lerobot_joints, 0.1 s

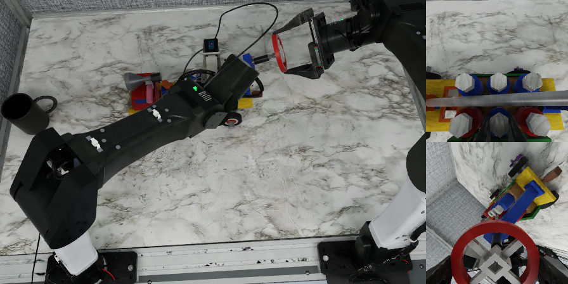R joints 4 106 96 -56 -51 68, 407 -139 224, 18 80 -58, -71 -30 -64, 83. L joints -48 107 82 -31 -32 -39, 379 18 144, 71 1 -71, 1 -100 0, 18. Camera -24 27 790, 38 -1 -93, -5 -100 -1
{"right_j1.pos": 4.4, "right_j2.pos": 106.1, "right_j3.pos": 96.1, "right_j4.pos": -56.1, "right_j5.pos": -51.4, "right_j6.pos": 67.6, "right_grip.pos": 91, "left_j1.pos": -47.9, "left_j2.pos": 107.4, "left_j3.pos": 82.0, "left_j4.pos": -30.9, "left_j5.pos": -32.5, "left_j6.pos": -38.6, "left_grip.pos": 20}

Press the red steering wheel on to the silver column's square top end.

{"right_j1.pos": 5.1, "right_j2.pos": 105.9, "right_j3.pos": 95.5, "right_j4.pos": -54.9, "right_j5.pos": -51.1, "right_j6.pos": 68.5, "right_grip.pos": 47, "left_j1.pos": -47.9, "left_j2.pos": 107.4, "left_j3.pos": 82.0, "left_j4.pos": -30.8, "left_j5.pos": -32.5, "left_j6.pos": -38.6, "left_grip.pos": 0}
